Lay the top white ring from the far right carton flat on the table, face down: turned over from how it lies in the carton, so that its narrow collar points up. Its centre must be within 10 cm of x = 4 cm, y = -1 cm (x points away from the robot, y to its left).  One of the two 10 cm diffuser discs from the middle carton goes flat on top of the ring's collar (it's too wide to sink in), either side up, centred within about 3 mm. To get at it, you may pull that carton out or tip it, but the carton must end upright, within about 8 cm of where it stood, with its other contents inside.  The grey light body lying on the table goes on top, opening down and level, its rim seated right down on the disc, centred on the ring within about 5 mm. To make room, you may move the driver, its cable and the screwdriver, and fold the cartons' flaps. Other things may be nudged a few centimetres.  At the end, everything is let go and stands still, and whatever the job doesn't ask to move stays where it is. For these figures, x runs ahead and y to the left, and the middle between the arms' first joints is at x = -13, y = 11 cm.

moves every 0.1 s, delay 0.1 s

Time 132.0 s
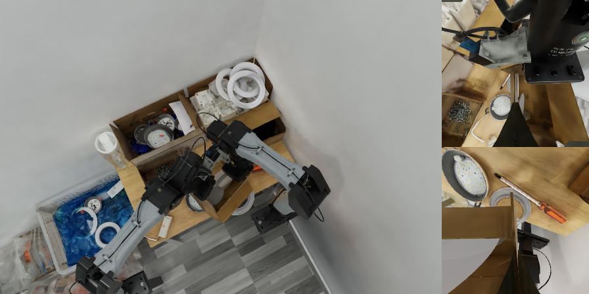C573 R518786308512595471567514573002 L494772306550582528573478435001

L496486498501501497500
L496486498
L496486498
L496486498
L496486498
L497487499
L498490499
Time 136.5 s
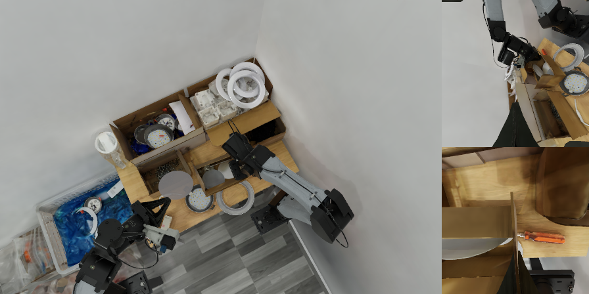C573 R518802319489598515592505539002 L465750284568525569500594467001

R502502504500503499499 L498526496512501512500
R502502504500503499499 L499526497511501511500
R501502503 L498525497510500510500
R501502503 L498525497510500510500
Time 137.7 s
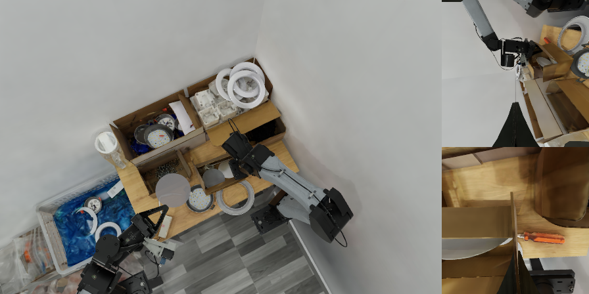C573 R518803320490598515593504537002 L463754280568515572484599494001

L501519503495498502500
L501519503495498501500
L501519503495499501500
L501519503495499501500
L501519503495499501500
L501519503495498502500
L501519503495498502500
L500519503495498501500
L501519503495499501500
L501519503495499501500
L501519503495498501500
L501519503495498502500
L501519503495498502500
L501519503495499501500
L501519503495499501500
L501519503495499501500
L501519503495498502500
L501520503495498502500
L501516503496498501500
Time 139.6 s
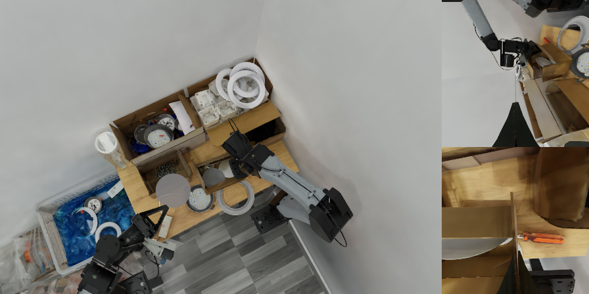C573 R518803320490598515593504537002 L463754280568515572484599494001

L501516503496499501500
L501515502496499501500
L501514502496499501500
L501514502496499501500
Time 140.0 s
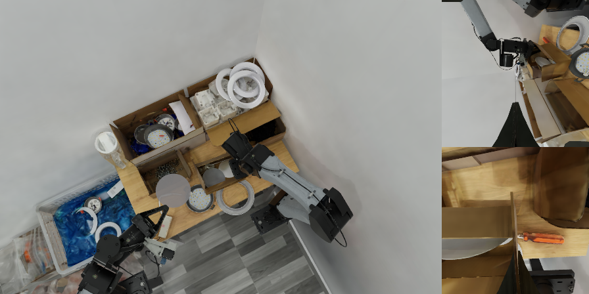C573 R518803320490598515593504537002 L463755280567516572484598494001

R496501507502500500499 L501514502496499501500
R493502514504500501499 L501514502496499501500
R492503518506500501499 L501514502496499501500
R492503519506499500499 L501514502496499501500
R493504518506498499499 L501514502496499501500
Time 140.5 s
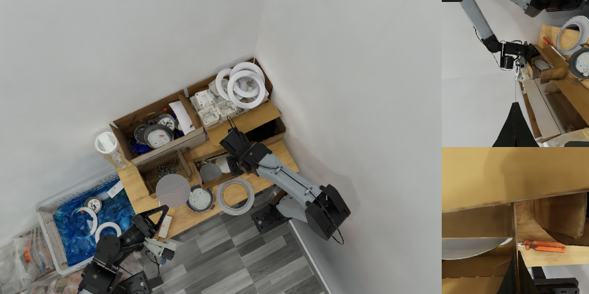C573 R515804325487597521593505535002 L463755280567516572484598493001

R493504518506498499499 L501511502497499501500
R493503518507497499499 L501506501
R494505516508497499499 L500503501
R498504510506497498499 L500502501
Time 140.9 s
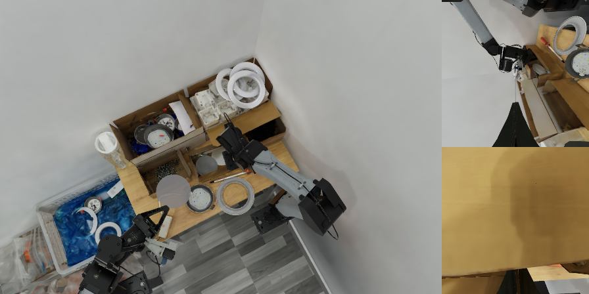C573 R511806332486595528593503536002 L463757280567517572483598492001

R500505507506497497499 L500502501
R498505507507496497499 L500502501
R498504506506496497499 L500502501
R498505503505496497499 L500502501
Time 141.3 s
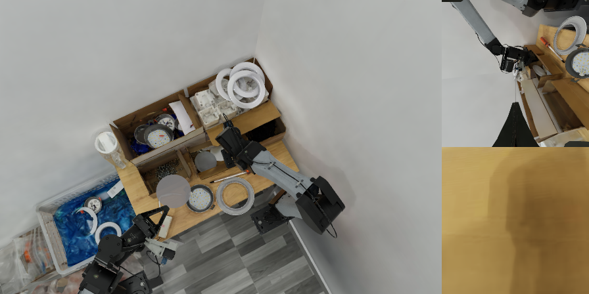C573 R511808335487593534593500536002 L463757280567517572483598492001

R498506503505496497499 L501502501
R498505502504496497499 L500502501
R499506500503496497499
R499506499503497497499
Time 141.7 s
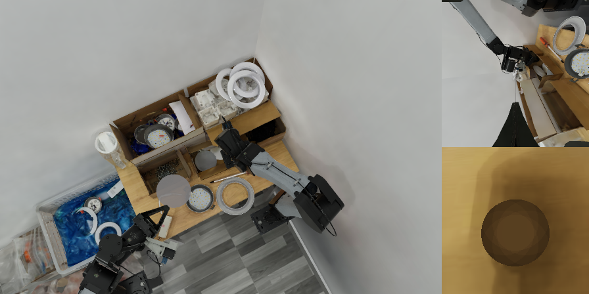C573 R511810336487592537593498537002 L463757281567518572483598491001

R499506499503497497499
R499503499502497498499
R500502498501497498499
R500502498501497498499
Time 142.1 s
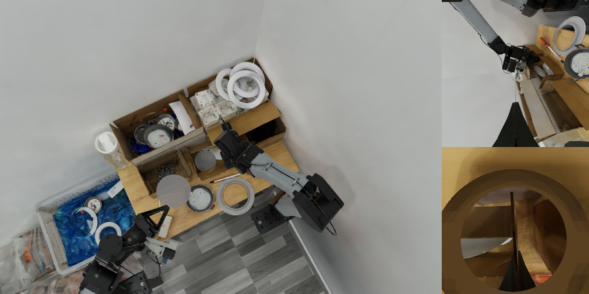C573 R511811336487591539593497537002 L463758281567518572483598491001

R500501498501497498499
R500501498501497498499
R500501498500497498499
R500501498500498498499
R500501498500497498499
R500501498500497498499
R500501498500497498499
R500501498500497498499
R500501498500497498499
R500501498500498498499
R500501498500498498499
R500501498
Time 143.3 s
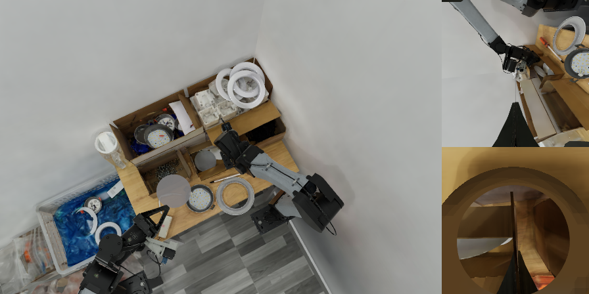C573 R511811336487591540593497537002 L463758281567518572483598491001

R500501498
R500501498
R500501498
R500501498
R500501498
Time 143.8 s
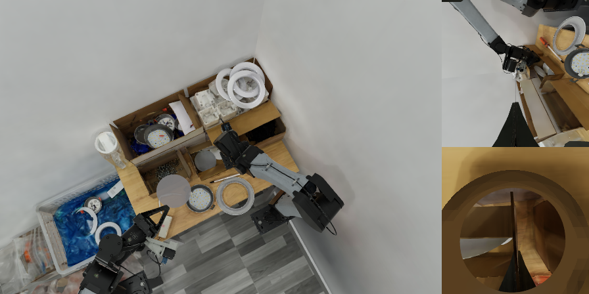C573 R511811336488591540593496538002 L463758281567518572483598491001

R500501498
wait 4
R500500499500499500540
R500500500500499500540
R499499501501500501527
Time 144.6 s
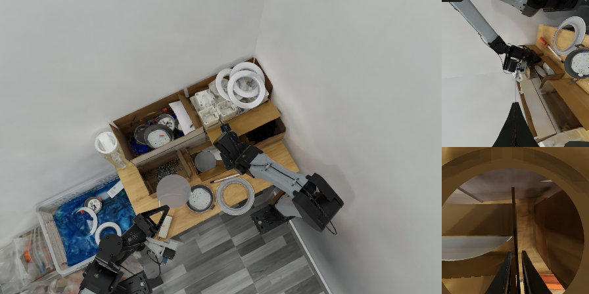C573 R511811335489591539591494540040 L463758281567518572483598491001

R498499502501502502505
R499499502501502502500
R499499502501503502500
R499498502501503502500
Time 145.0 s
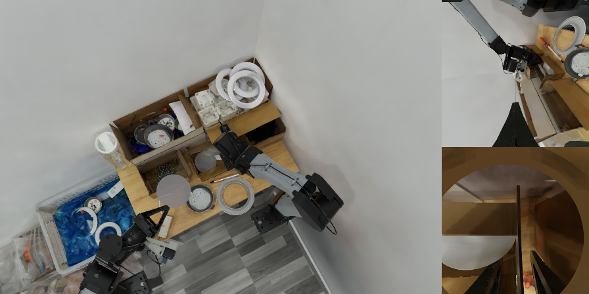C573 R511811335489591539591494541044 L463758281567518572483598491001

R499498502501503502500
R500498503501503502500
R500498503501503502500
R500483503501503502500 L513514504
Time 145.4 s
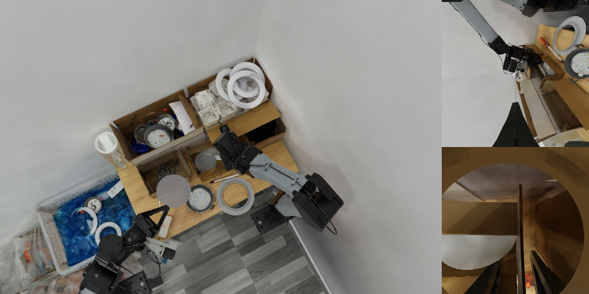C573 R511811335489592539591494542045 L463758281567518572483598491001

R500469503501503502500 L526528509
R495453507503503504500 L534545512497500501500
R490442512506503508500 L532551514496498502500
R489441510505497508500 L531549514496496502500
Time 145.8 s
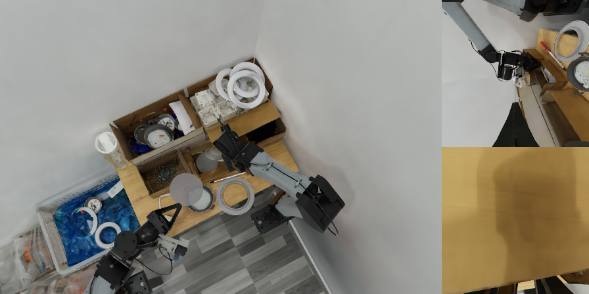C573 R513803333494594534590491542045 L475769284569516570484598493001

R491445505503491507500 L531545514497496502500
R492451498500480506500 L519531510497496502500
R492454493497471506500 L506518506497496502500
R491457488496464507500 L499502502
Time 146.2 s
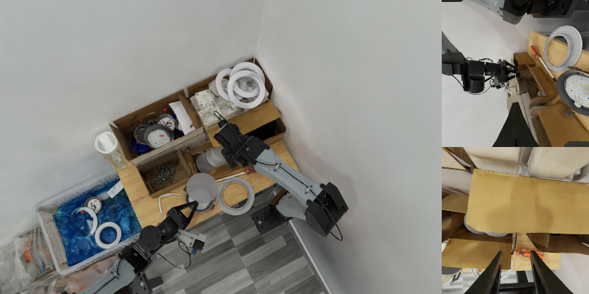C573 R514791331490595529582491557045 L482780287567520571482598490001

R488458486496460508500 L500498501
R483463480497458510500
R479466477498457512500
R477470473498457514500 L502499499
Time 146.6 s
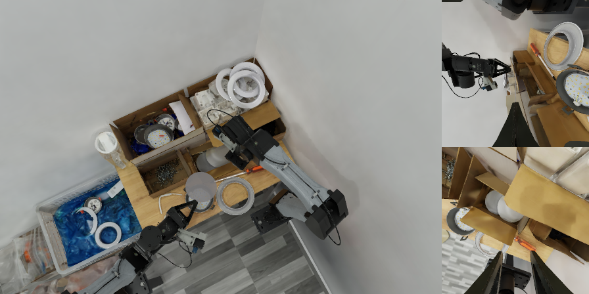C573 R513783325480597513552499586045 L482780288566519572482598490001

R476471472499458515500 L502499499
R473475471500458517500
R471477470500458518500
R469482470500458520500
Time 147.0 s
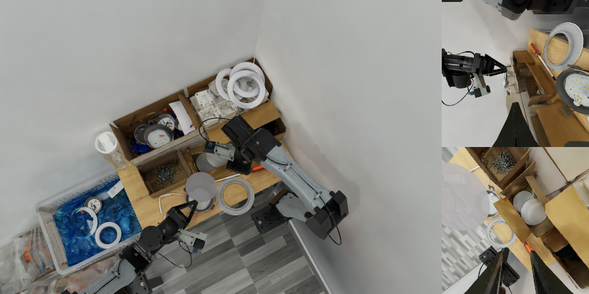C573 R508779316470595497511507599045 L482780288566519572482598490001

R467485471500459521500
R465490471500460522500
R464495471500460523500
R475496478499473518500
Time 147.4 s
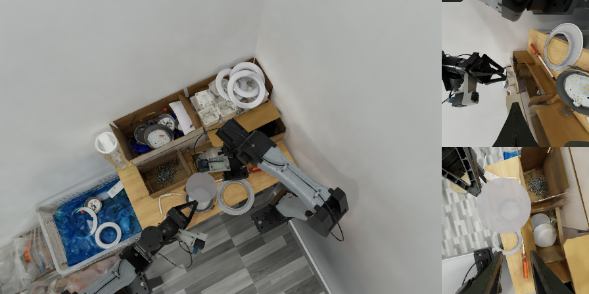C573 R499778309458589482467504594045 L482780287566519572482598490001

R486496486498485512500
R492494493498494508500
R493494496498498506500
R494494497497500505500
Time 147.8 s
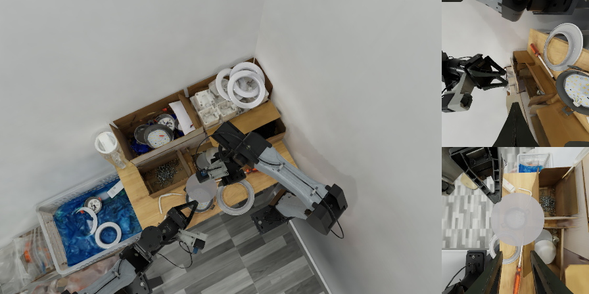C573 R497778306456586476454502589045 L482780287566519572482598490001

R494495498497501505500
R494495498497501505500
R495495498497501504500
R495495499498502504500
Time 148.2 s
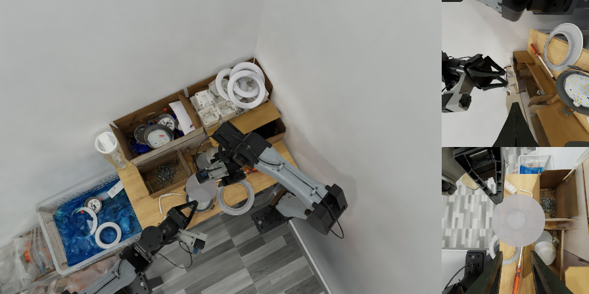C573 R497778306456586475454502589045 L482780287566519572482598490001

R495495499498502504500
R495495499497502504500
R495495499497502504500
R495495499498502504500
R495495499498502504500
R495495499498502504500
R495495499498502504500
R495495499497502504500
R497496498497502503500
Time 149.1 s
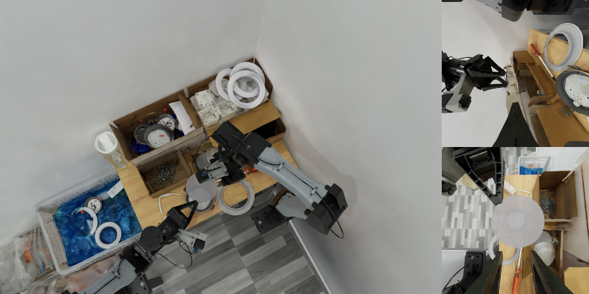C573 R496778306454585475453501588045 L482780287566519572482598490001

R498497499498502502500
R498497500498502502500
R499497500498502502500
R499497500499502502500
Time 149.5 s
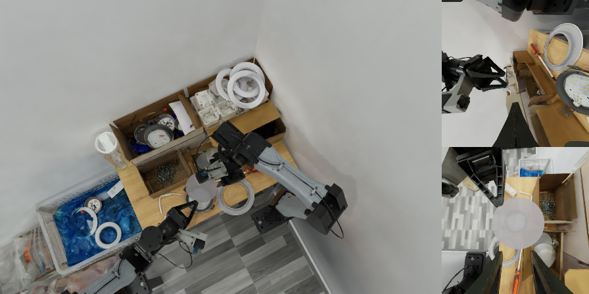C573 R496778306454585474453502588045 L482780287566519572482598490001

R499498500
R499498500
R499498500
R499497500
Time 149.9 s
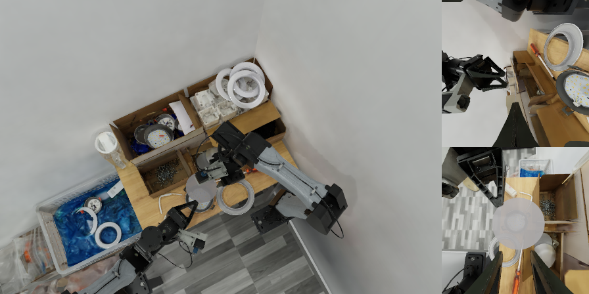C573 R495778306454585474453501588045 L482780288566519572483598490001

R499497500
R499497500
R499497500
R499497500499502501540
R500497500499502501540
R500498500499502501527
R500498500499502501509
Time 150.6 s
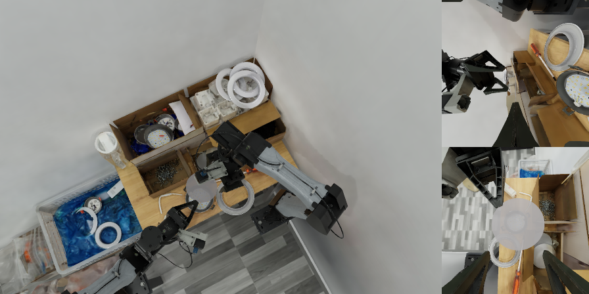C573 R495778306453585474453502589088 L482780288566519572483598490001

R500498500
R500498500
hold
hold
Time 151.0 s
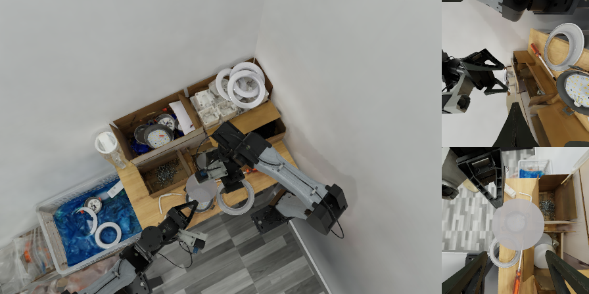C573 R495777306453584474454502589092 L482780288566519572483598490001

R499502500
R498506500
R499509500
R499509499
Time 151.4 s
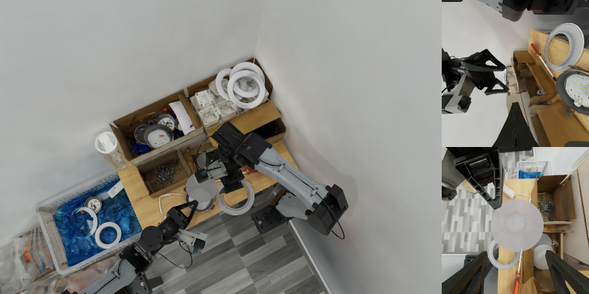C573 R495779306452584474455501589092 L482780288566519572483598490001

R498509499499500501500
R498510498
R498509497
R498509497
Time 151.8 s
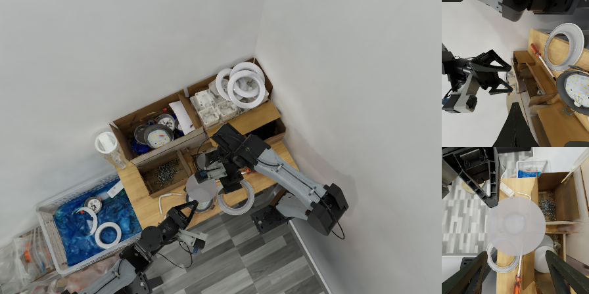C573 R494782306451583474455501590092 L482780288566519572483598490001

R498506497
R497505496
R496505496
R495505496
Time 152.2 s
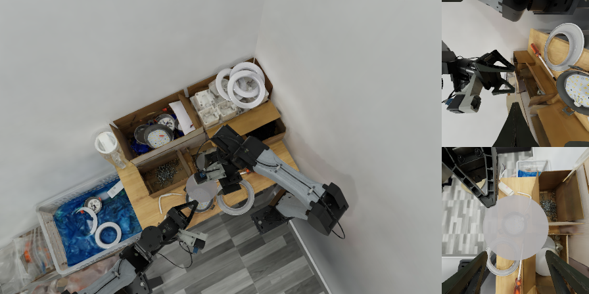C573 R493784306450583474455501589092 L482780288566519572483598490001

R495505495
R497504497
R499504498
R500503499
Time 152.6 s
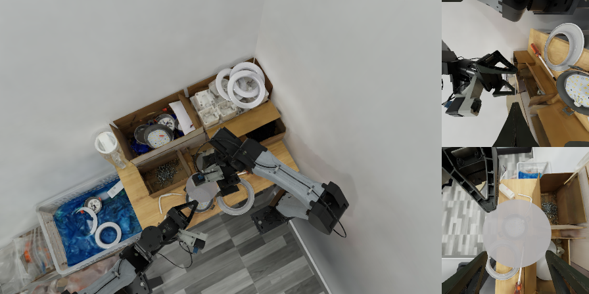C573 R492785305450583474455501589092 L482780288566519572483598490001

R500503500
R500503500
R500503500
R500503500
R500503500
R500503500
R500503500
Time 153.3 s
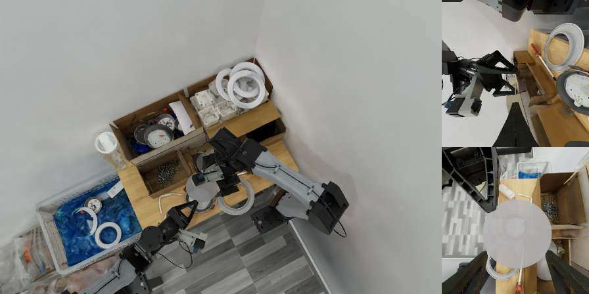C573 R492785304450582473455502589092 L482780288566519572483598490001

R501502501
R501502501
R501502501
R501502501
R501502501
R501502501
R501502501
R501502501
R501502501
hold
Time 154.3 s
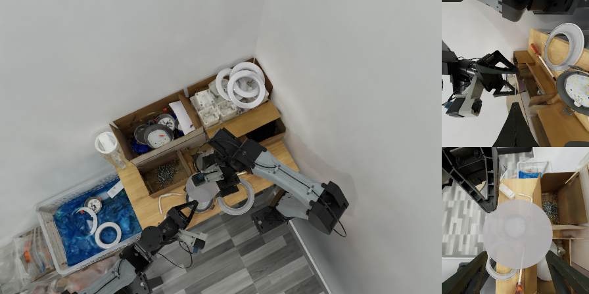C573 R492785304451583474455502589092 L482780288566519572483598490001

hold
hold
R500501500500500499495
R500500500500500500495
R500500500500500500495
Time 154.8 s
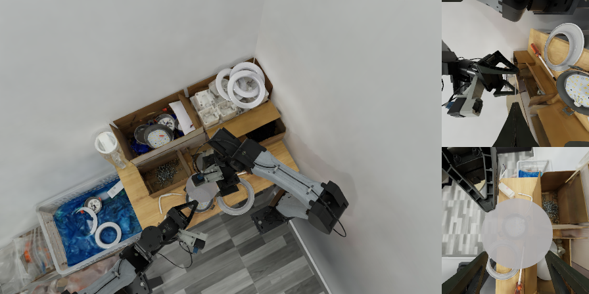C573 R492785304451583474455502589088 L482780288566519572483598490001

R500499500500500500495
R500499500500500500495
R500500500500500500495
R500499500500500500495
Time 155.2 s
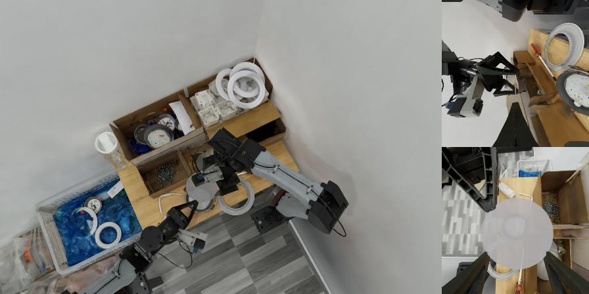C573 R492785304451583474455502589084 L482780288566519572483598490001

R500499500500500500495
R500499500500500500508
hold
hold
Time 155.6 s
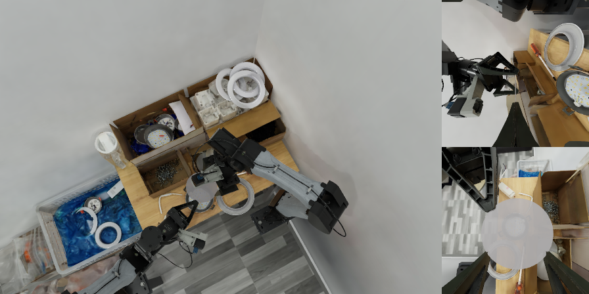C573 R492785304451583474455502589084 L482780288566519572483598490001

hold
R500499500500500500514
R500499500501500500509
R500499500500500500506
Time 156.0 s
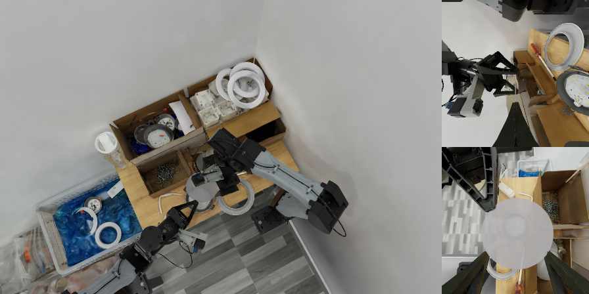C573 R492785304451583474455502589092 L482780288566519572482598490001

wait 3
R498499500
R496498499
R497498499
R497498501
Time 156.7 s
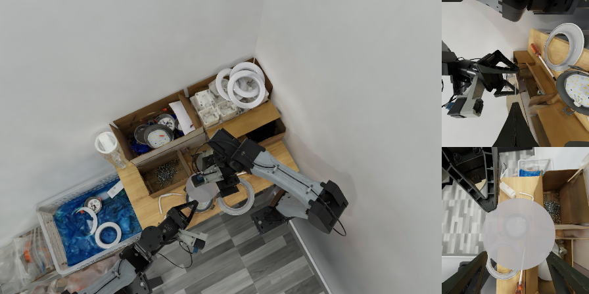C573 R492786304452584473455503589092 L482780288566519572482598490001

R497497502
R498498502
R498497502
R498497502
R498497502
R498497502
R498497502
R498497502
R498497501
R498497501
R498497501
R498497501
R498497501
R498497501
R498497501
R499498501
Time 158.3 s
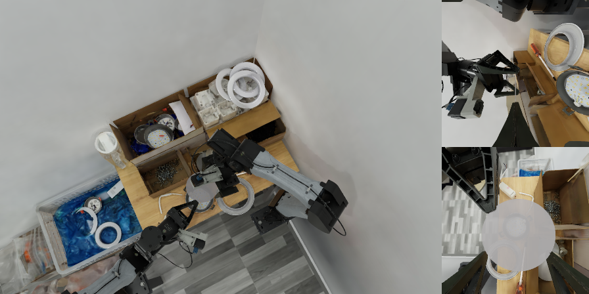C573 R491785304452583473455503589092 L482780288566519572482598490001

hold
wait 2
R500500500501500500495
R500500500501500500495
R500500500500500500495
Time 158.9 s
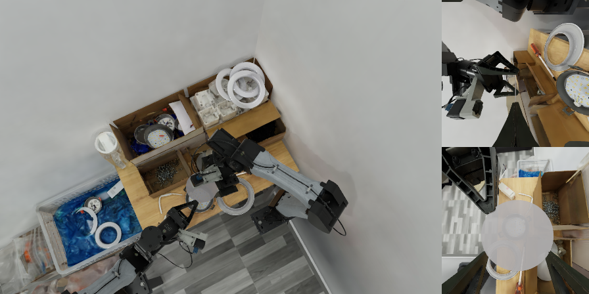C573 R491785304452584474455502589088 L482780288566519572482598490001

R500499500500500500495
R500500500500500500495
R500500500500500500495
R500500500500500500508
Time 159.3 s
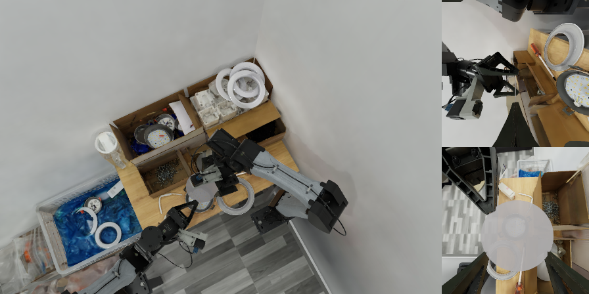C573 R491785304452583474455502589087 L482780288566519572482598490001

hold
hold
hold
L500500500500500500529
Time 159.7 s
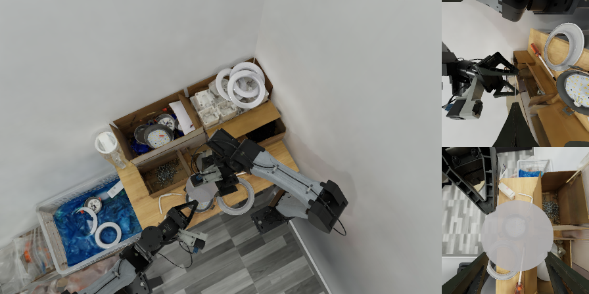C573 R491785304452584474455502589087 L482780288566519572482598490001

L500500500500500500529
L500500500500500500515
hold
hold
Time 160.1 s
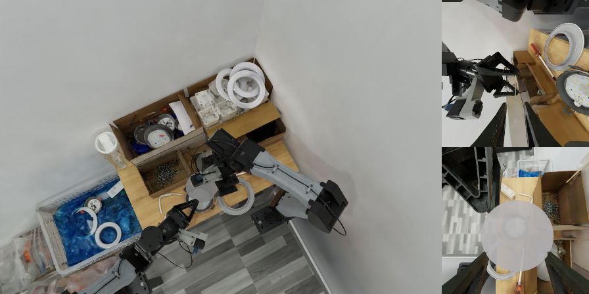C573 R491785304452584474455502589087 L482780288566519572482598490029

hold
L490498490
L480496480
R503502499 L475497478496499498500
R506504499501500499500 L477505480490499498500
R515512498501501497500 L482516489483498498500
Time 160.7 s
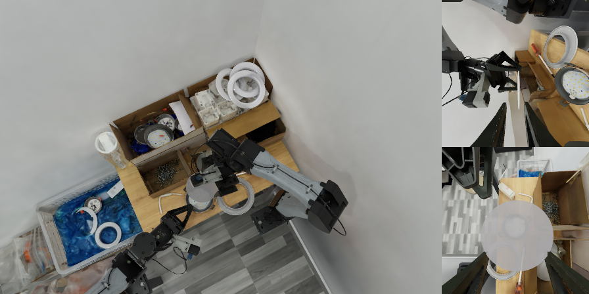C573 R491785304452584474455502589087 L477777282565521573483598487029

R525520497502502495500 L486519494478497496500
R534530495502503493500 L490517497478497494500
R539535495503503491500 L494507499480496492500
R534532496502502492500 L497498500485497491500
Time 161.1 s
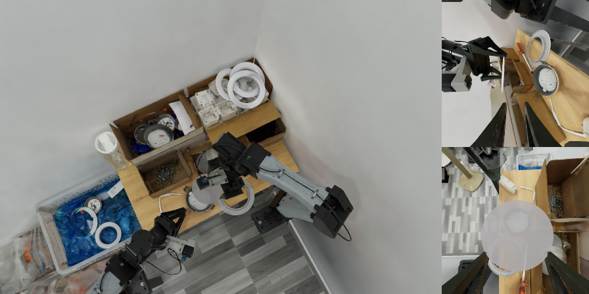C573 R499790303454586478458501591087 L472785281561539569484591462029

R535532496502502491500 L497498501485497491500
R537535495502502491500 L496501501483496492500
R533531495502502491500 L497501500485497493500
R531532496502501492500 L497503500483496493500
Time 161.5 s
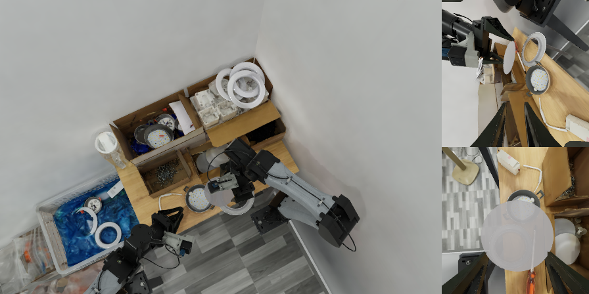C573 R508798302458589482462500592087 L470786281560547565491584447029

R530534496501501493500 L496507500480494493500
R528538496501500494500 L495509500478493493500
R521536497501499496500 L495508501477492492500
R517535498500498496500 L495508501477491492500
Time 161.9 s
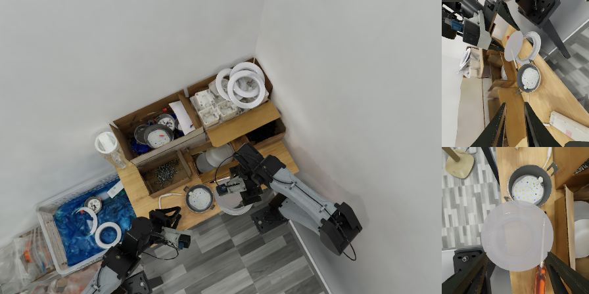C573 R514807302462591485464500593087 L467790282556559558499570429029

R516535497499498497500 L495508501477490492500
R513526496499498497500 L496508500478490492500
R511517494498497497500 L497508500478489492500
R508510494498498498500 L499508500478488492500
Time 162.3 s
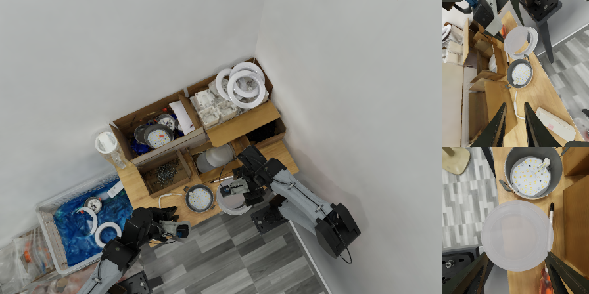C573 R516813303462591487464499593087 L465794282552570549511551415029

R507510494498498498500 L500509501477488492500
R507509494498499498500 L501510501477487493500
R507510494498499498500 L503510501477487493500
R507509494498499498500 L504509501479487493500
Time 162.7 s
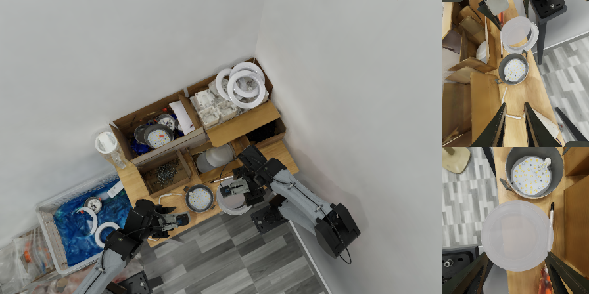C573 R517813303462591487463498593087 L464798283549578538525529408029

R507510494497499498500 L504507501482488494500
R507509494497499498500 L503506500484489495500
R507509494497499498500 L504506500485490495500
R506509493497499498500 L504506500485490495500
